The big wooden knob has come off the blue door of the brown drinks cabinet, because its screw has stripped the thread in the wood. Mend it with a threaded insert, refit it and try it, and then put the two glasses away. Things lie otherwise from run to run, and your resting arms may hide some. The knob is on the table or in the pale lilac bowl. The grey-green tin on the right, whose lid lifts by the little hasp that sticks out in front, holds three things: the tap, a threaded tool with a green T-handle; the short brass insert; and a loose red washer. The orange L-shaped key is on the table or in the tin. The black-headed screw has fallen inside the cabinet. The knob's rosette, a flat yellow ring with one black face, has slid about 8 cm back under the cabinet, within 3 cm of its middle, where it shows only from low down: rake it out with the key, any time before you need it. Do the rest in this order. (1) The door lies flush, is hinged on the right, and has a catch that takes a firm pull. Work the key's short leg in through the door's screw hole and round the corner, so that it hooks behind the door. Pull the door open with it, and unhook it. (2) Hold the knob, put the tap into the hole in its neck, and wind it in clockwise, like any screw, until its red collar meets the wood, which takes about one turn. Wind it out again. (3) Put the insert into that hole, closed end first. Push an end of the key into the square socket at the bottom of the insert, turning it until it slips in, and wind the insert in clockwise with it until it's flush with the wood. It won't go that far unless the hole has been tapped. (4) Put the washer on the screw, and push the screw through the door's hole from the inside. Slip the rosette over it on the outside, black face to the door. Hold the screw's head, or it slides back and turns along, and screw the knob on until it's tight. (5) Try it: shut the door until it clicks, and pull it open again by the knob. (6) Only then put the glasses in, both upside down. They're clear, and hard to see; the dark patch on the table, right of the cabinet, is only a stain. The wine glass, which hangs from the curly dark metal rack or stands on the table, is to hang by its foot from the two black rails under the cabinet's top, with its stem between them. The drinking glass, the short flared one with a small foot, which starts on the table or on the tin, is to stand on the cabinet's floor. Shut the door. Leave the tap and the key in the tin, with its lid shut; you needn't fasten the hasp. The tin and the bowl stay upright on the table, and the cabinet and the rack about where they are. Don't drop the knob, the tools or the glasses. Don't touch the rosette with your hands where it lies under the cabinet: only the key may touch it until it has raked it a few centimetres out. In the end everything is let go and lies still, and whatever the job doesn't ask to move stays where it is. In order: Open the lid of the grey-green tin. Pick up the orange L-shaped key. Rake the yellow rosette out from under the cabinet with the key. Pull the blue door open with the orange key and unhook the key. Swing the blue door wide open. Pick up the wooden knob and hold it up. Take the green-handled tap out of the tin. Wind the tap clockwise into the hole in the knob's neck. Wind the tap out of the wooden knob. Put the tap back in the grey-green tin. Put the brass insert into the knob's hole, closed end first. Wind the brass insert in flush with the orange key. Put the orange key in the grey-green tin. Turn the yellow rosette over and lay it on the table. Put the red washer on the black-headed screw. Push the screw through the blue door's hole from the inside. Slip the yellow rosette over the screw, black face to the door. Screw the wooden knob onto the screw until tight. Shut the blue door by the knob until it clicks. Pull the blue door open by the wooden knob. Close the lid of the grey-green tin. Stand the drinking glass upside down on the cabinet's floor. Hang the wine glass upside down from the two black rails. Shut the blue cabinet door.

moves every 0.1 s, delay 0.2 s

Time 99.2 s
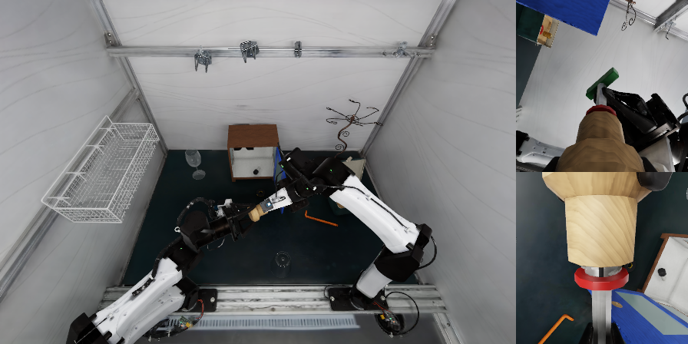C550 R517650346463589526458459581012 L499650335589502545485407533054

R496497498 L500495502498499496490
R496497498 L500495502499499496490
R496497498 L500495502499499497490
R496497498 L500495502500499497490
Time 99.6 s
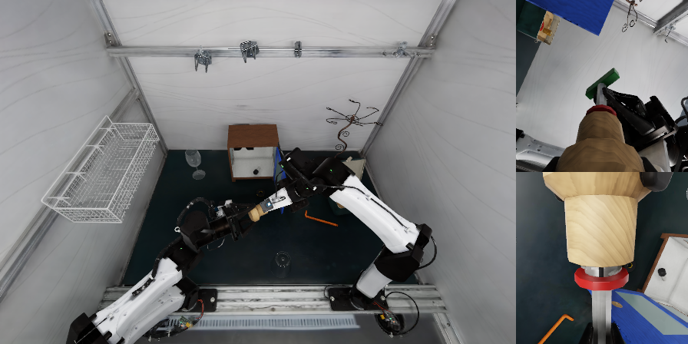C550 R517650346463589526458459581012 L499650335589502545484408537054

R496497498 L500495502500499497490
R496497498 L500495502500499497490
R496497498 L500495502500499497490
R496497498 L500495502500499497490
R496497498 L500495502500499497490
R495497498 L500496502512500504490
R495497498 L500497501525500511490
R495497498 L500495502542500520490
R494497498 L500494502554500526490
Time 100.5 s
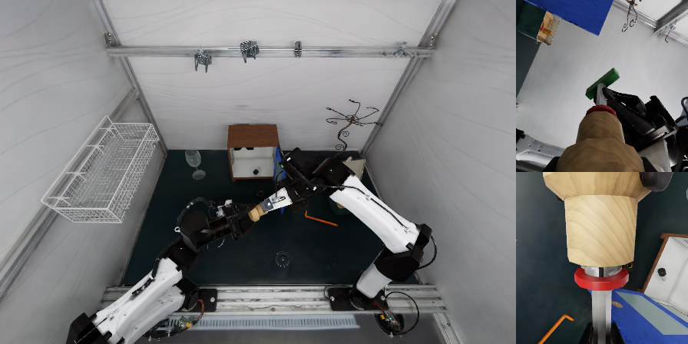C550 R517650346463589526458459581012 L499650335589502545485407533054

R494497498 L500493502563500531490
R494497498 L500492502569500534490
R494497498 L500493502571500536490
R494497497 L499493503572500537490
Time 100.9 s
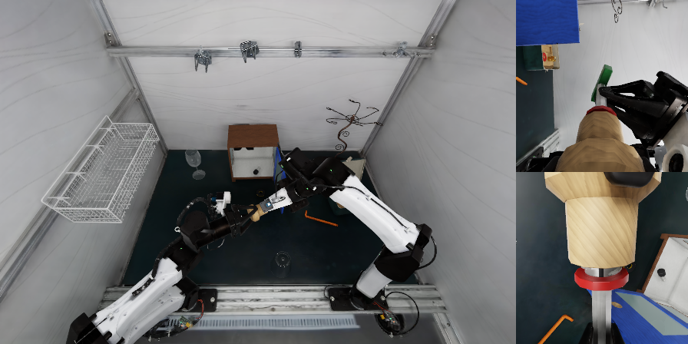C550 R517650346463589526458459581012 L499650335589502545509401486054

R494497497 L499497504571500537490
R494497497 L498501504571499538490
R494497497 L498499504572499537490
R494497497 L498497504573499537490
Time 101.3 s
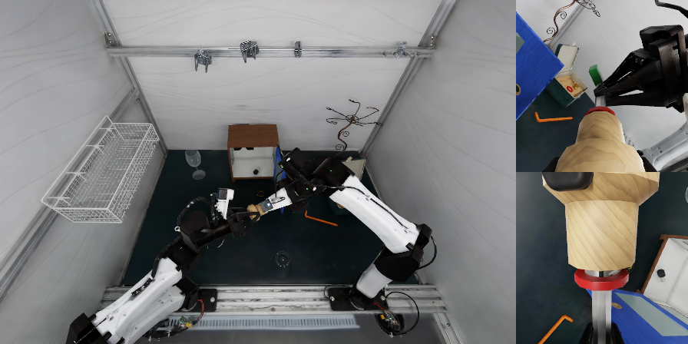C550 R516650345462589526458458580012 L499650335589503545538439430054

R494498497 L499497504572499537490
R495498497 L499497504572499537490
R495498497 L499496504572499537490
R495498497 L499496504572499537490
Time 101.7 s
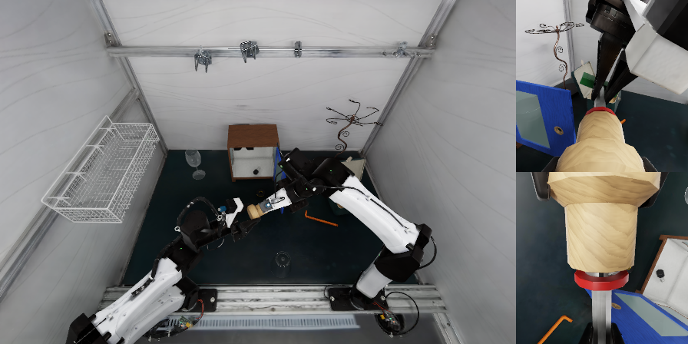C550 R516650345462589526457458580012 L499650335589503546545511412054

R495498497 L499495504572499536490
R496498497 L499494504572499536490
R496498498 L499494503571499536490
R496498498 L499494503571498535490
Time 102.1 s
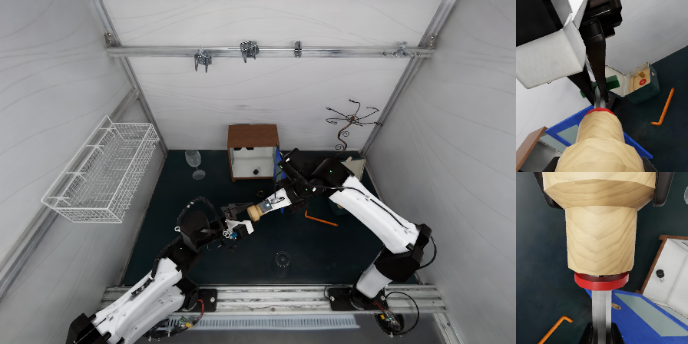C550 R516650345462589527458458580012 L499650335588502547528577443054

R496498498 L499495503566498533490
R497498498 L499496503561498530490
R497499498 L499496503546499522490
R497499497 L499497503533499515490
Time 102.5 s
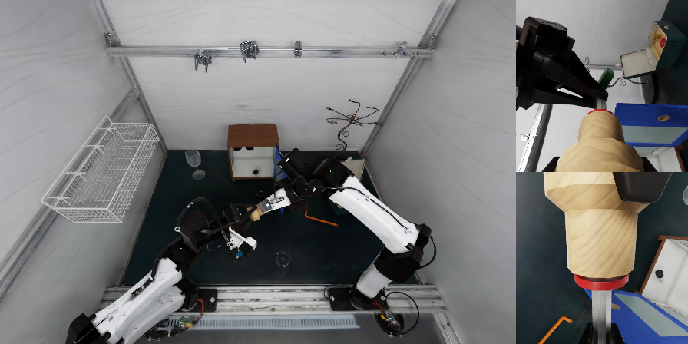C550 R515650345462589527458458580012 L499649335588501547497600503054

R497500497 L499497503519499508490
R498500497 L499498503511499504490
R498500497 L499498503506499501490
R498500497 L499498503504499500490
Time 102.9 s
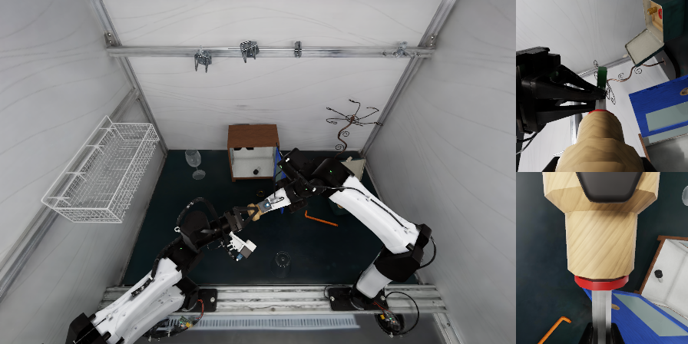C550 R515649345462588527458457580012 L499649336588501547481592534054

R498500498 L499498503503499499490
R498500497 L499498503
R498500498 L499498503
R498500498 L499498503
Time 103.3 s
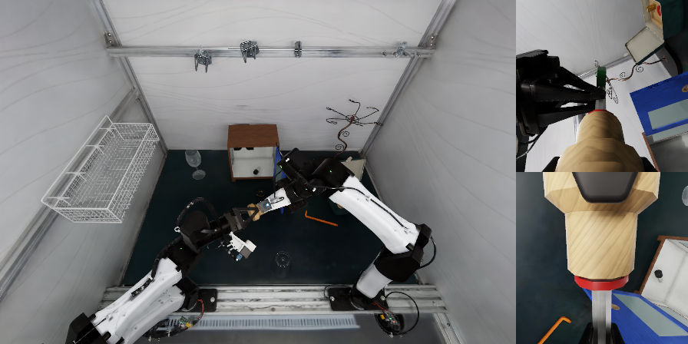C550 R515649345462588527458457580012 L499649336588501547479591537054

R498500498 L499498503
R498500497 L499498503
R498500497 L499498503
R498500498 L499498503
R498500498 L499498503
R499500498 L499498503501499499527
R501501499 L499498503501499499527
L499499503500499499524
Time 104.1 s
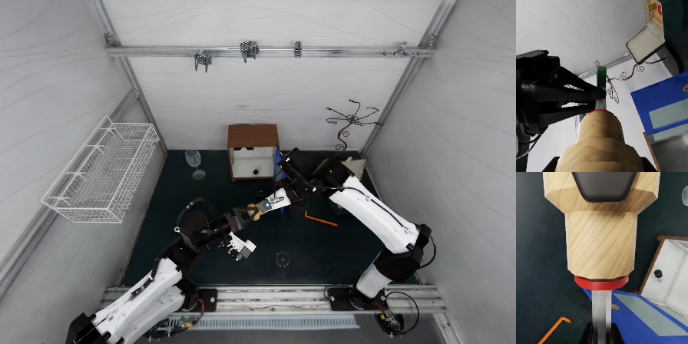C550 R515649345462588527458457580012 L499649336588500547480590537055

R516503512502505495490 L499500502
R523505517503508493490 L498502501
R525506519504509492490 L499504501
R526506520504509491490 L499504501
